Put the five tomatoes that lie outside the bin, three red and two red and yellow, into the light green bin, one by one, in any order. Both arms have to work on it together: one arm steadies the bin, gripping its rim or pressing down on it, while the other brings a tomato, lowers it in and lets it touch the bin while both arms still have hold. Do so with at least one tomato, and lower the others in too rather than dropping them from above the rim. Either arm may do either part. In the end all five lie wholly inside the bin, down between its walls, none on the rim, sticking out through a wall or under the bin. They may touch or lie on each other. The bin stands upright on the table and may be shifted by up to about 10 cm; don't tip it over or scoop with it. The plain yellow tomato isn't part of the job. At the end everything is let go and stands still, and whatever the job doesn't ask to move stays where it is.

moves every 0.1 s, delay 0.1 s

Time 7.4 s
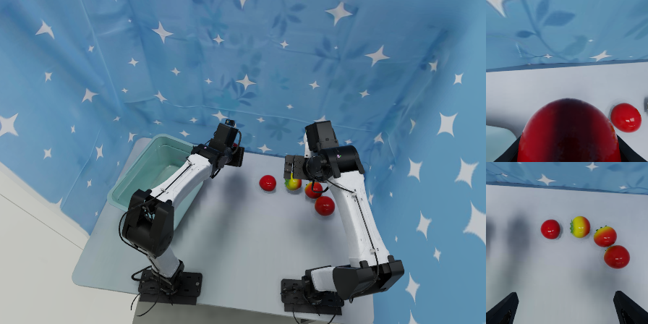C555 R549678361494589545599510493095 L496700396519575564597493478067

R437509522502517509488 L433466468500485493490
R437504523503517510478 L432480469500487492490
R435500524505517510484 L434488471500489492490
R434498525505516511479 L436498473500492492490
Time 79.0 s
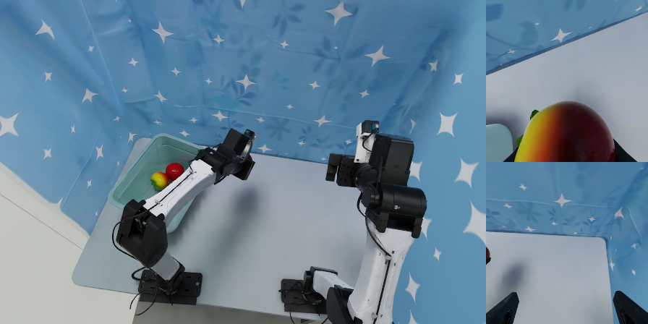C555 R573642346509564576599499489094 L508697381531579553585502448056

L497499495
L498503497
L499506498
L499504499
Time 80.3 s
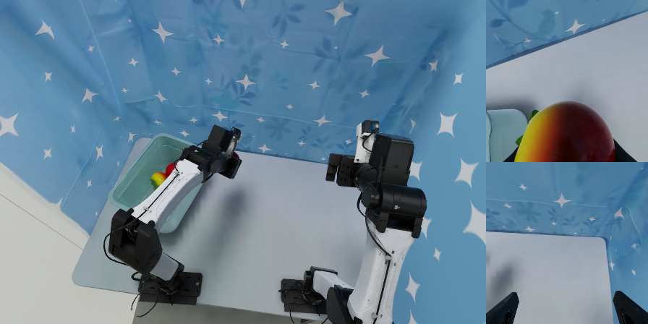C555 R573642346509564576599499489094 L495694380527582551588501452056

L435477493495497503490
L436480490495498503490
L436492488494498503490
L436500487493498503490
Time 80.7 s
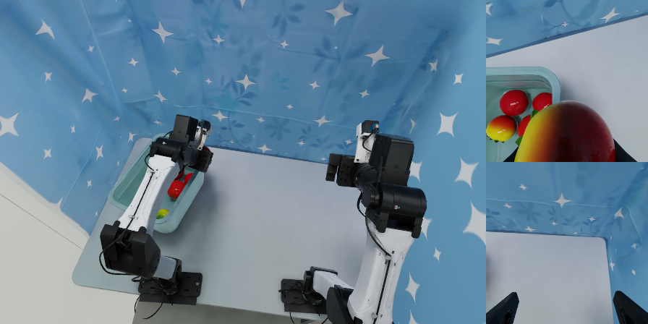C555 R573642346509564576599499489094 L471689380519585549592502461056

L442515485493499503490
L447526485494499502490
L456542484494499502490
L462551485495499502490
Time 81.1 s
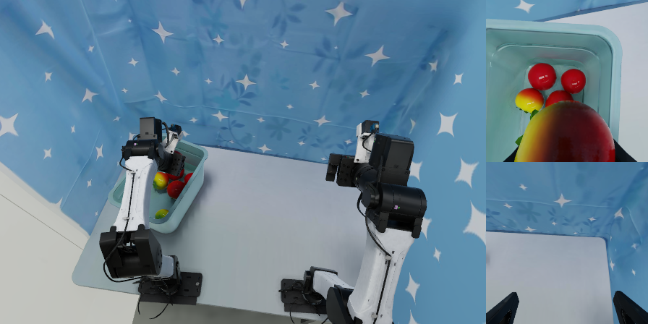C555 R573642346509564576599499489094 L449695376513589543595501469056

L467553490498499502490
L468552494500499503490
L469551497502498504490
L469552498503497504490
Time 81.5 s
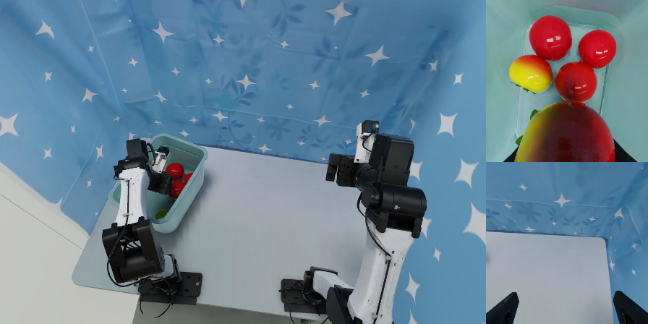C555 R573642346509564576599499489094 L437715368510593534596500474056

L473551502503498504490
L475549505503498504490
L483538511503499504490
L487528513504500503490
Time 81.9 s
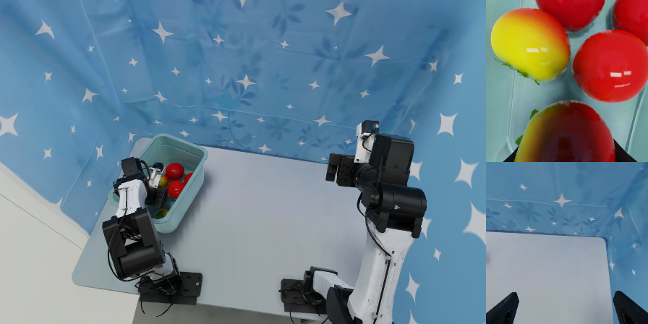C555 R573642346509564576599499489094 L430733365507594533597501477055

L491516514504500503490
L493512511504500502490
L495508507502500502521
L497506504501500501521
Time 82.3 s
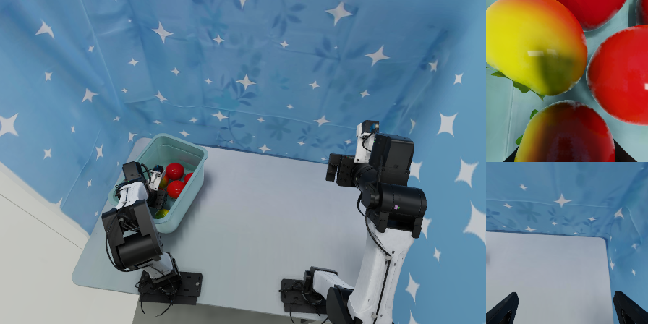C555 R573642346509564576599499489094 L428738368505593536597504477056

L497504502500500501518
L498504500
L499497498
L499489496
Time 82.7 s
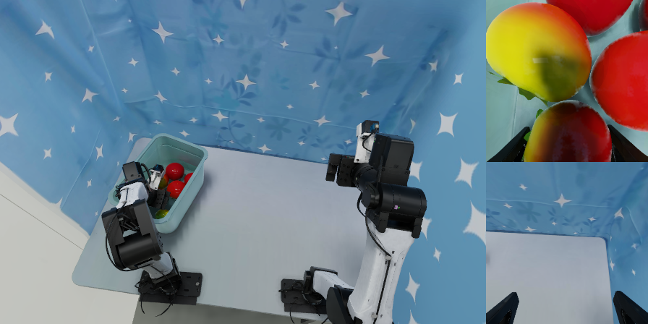C555 R573642346509564576599499489094 L428738369504593538597505477075

L500474494
L500458494
L500441495502499500500
L501435492
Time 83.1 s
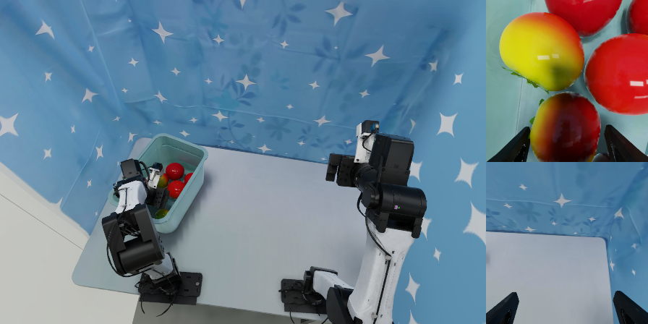C555 R573642346509564576599499489094 L428731368504593538597505477075

L504435487500499498500
L507437485499500496500
L508439482498500495515
L509440482499501494515
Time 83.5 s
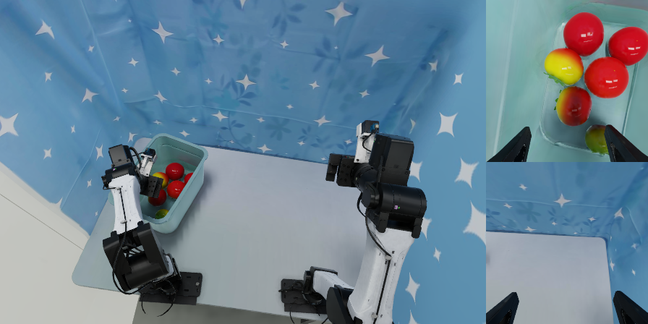C555 R573642346509564576599499489094 L427710368502590543597508478078

L509446483499501494514
L510453483499501495506
L510465485498502495500
L510474487498502495500
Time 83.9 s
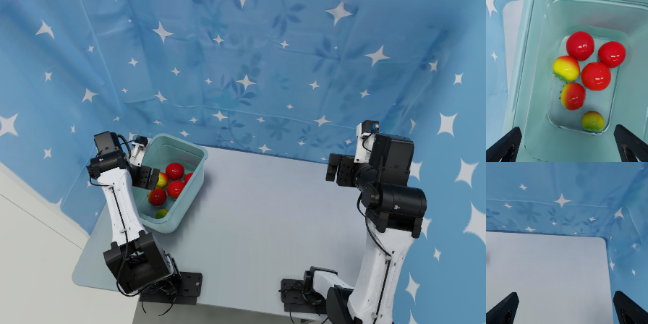C555 R573642346509564576599499489094 L427693365503589545597507479094

L508486490498501496500
L507493493498501496500
L506497495499501497500
L504496498
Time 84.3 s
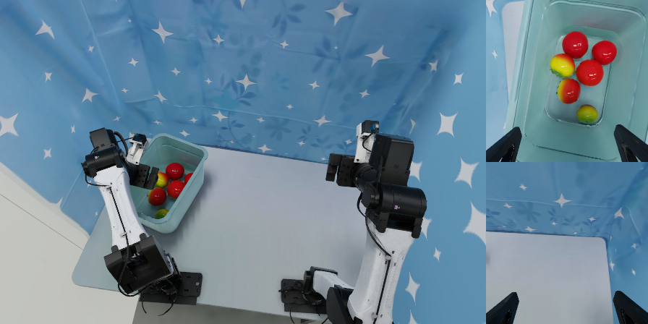C555 R573642346509564576599499489094 L428689363505590543597505478094

L503495499
L503495499
L503495500
L502496500
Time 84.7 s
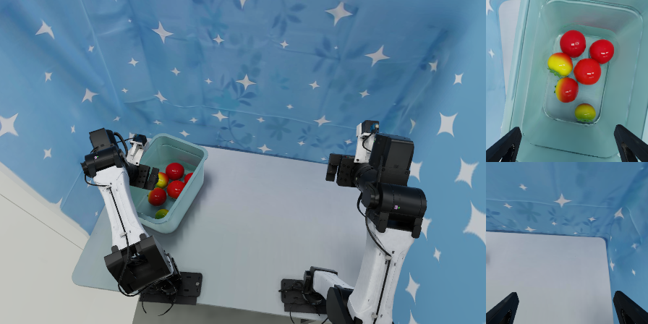C555 R573642346509564576599499489094 L429688362507590543597503478094

L501498500
hold
hold
hold
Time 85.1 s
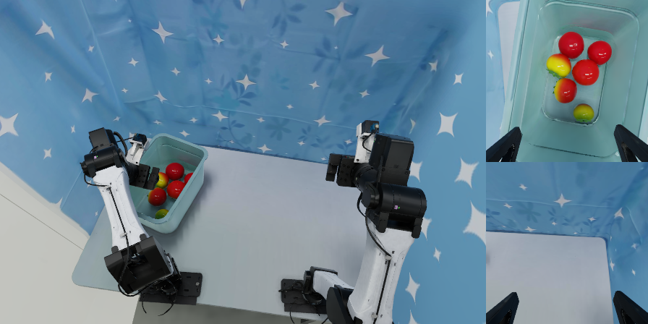C555 R573642346509564576599499489094 L429688362508590543597503477094

hold
hold
hold
hold
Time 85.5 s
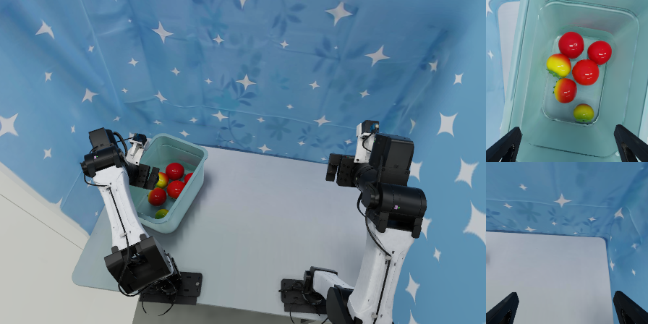C555 R573642346509564576599499489094 L429688362508590543597503477094

hold
hold
hold
hold
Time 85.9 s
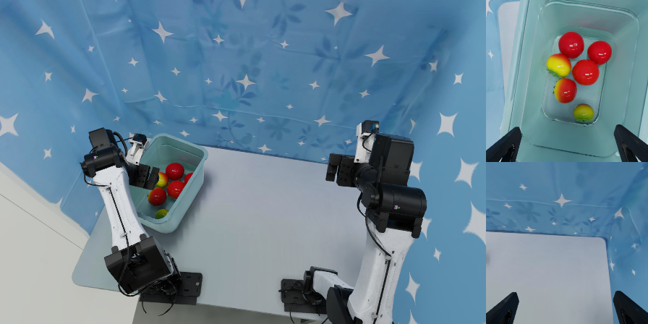C555 R573642346509564576599499489094 L429688362508590543597503477094

hold
hold
hold
hold
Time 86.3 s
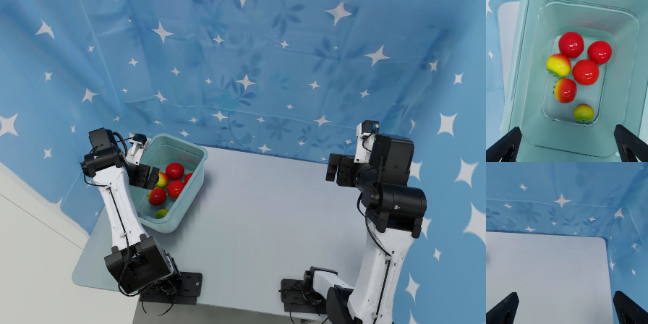C555 R573642346509564576599499489094 L429688362508590543597503477094

done
